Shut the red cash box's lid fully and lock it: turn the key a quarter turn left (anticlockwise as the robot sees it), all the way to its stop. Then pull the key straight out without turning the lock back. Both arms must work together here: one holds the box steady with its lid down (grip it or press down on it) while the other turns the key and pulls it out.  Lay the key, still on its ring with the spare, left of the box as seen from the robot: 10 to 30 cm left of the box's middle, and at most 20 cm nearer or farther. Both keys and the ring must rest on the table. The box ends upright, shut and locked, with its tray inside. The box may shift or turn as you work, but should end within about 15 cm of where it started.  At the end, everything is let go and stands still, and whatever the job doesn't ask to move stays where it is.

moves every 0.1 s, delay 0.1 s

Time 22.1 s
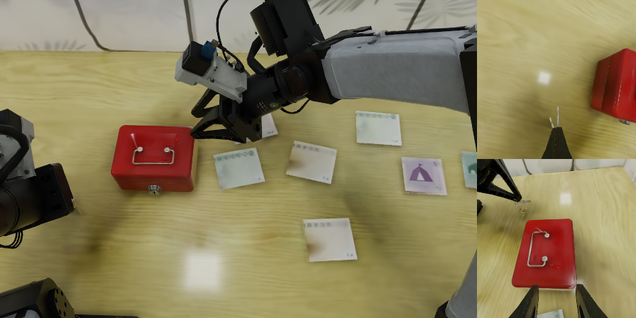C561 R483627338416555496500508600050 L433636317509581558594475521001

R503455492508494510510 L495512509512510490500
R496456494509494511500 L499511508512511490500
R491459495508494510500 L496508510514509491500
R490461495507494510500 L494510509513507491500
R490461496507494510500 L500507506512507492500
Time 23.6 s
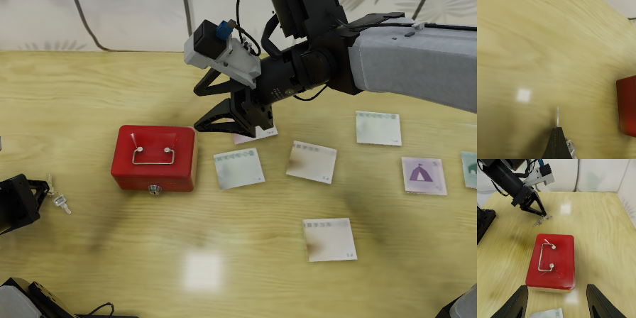C561 R484616336412548495495501600059 L422646322524566571589456510001

L494495505504502502500
L494495505503502502500
L494495505503502502500
L495495504503501502500
L497495503503501501500
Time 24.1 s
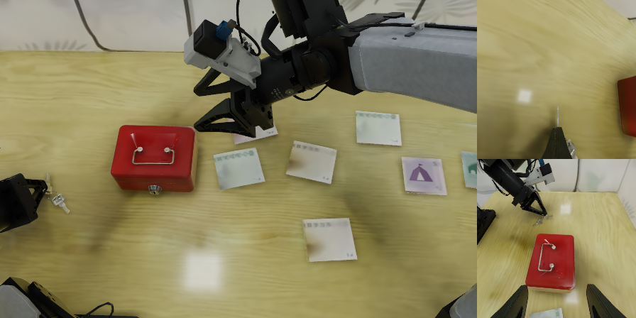C561 R484616336412548495495501600059 L421646323524566571590457509001

L498496503
L500496503
L501497502
L502498502
L501498501
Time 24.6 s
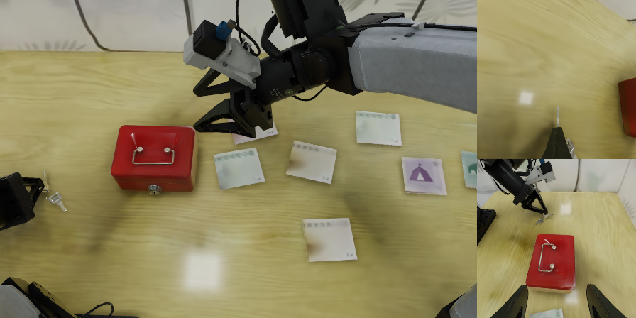C561 R484616336412548495495501600059 L420645323524565572590458508001

hold
hold
hold
hold
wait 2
L501500500500500500520
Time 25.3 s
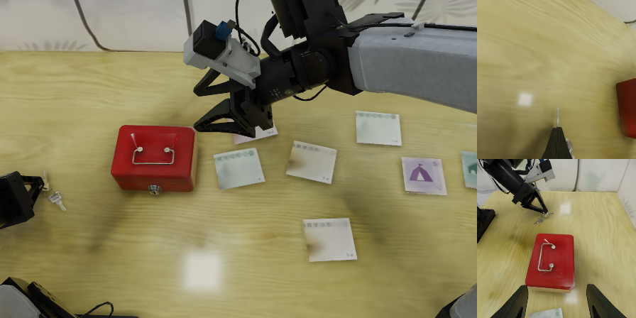C561 R484616336412548496496501600059 L420645324524564573590458507001

L501500500500500500520
L501500500500500500511
hold
hold
hold
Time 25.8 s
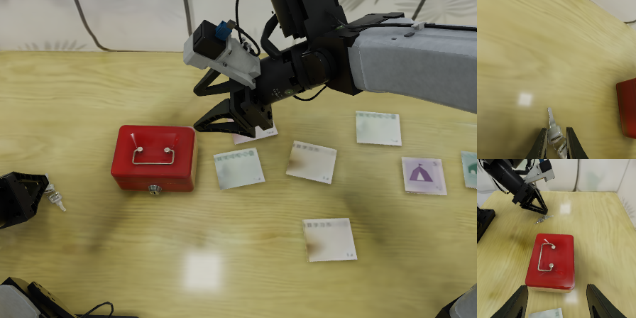C561 R484616336412548496496501600059 L420645324524564573590458507020

L501493497499500500515
L502486495499499500515
L500477494501500502518
L498473494502500503512
L500467489503500503505
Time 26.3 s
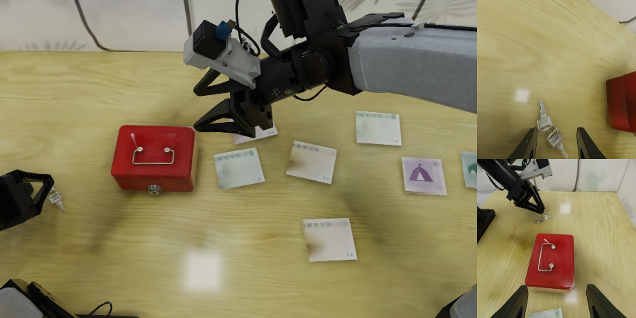C561 R484616336412548496496501600059 L422640320526565571589455510046

L503461484503501504500
L500470491504502506500
L496482499505503507500
L498494501503502504500
L499498500
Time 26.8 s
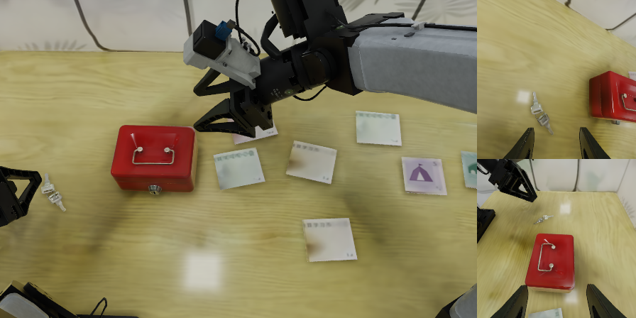C561 R484616336412548496496501600059 L423630317524565572590456509046

L499498500
L499498500
hold
hold
hold
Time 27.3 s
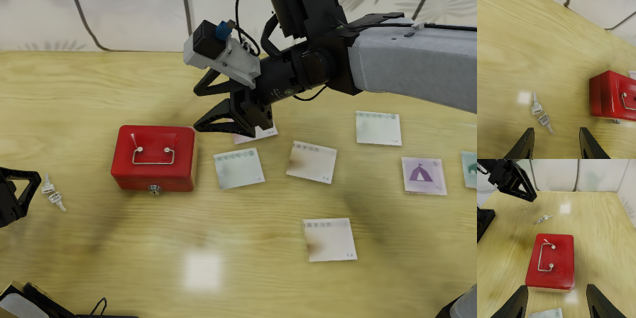C561 R484616336412548496496501600059 L423630317524564573590458508046

hold
hold
hold
hold
hold
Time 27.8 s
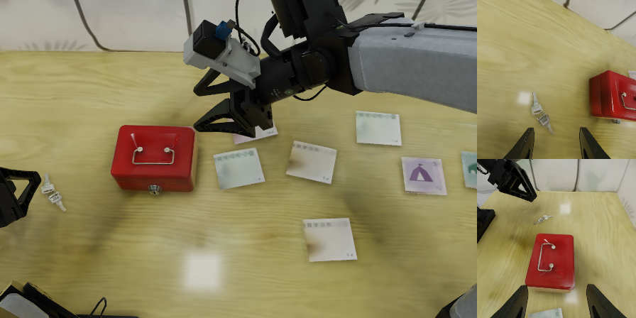C561 R484616336412548496496501600059 L423630317524564573590458508046

hold
hold
hold
hold
hold
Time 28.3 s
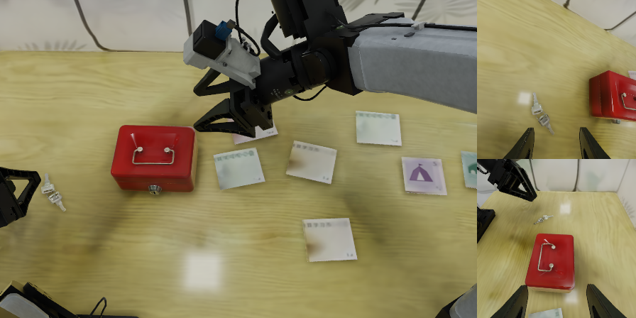C561 R484616336412548496496501600059 L423630317524564573590458508046

hold
hold
hold
hold
hold
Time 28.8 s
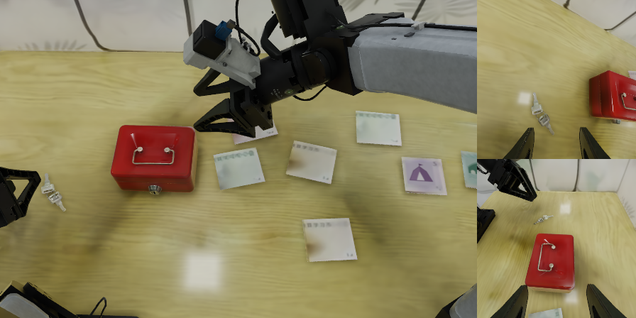C561 R484616336412548496496501600059 L423630317524564573590458508046

done
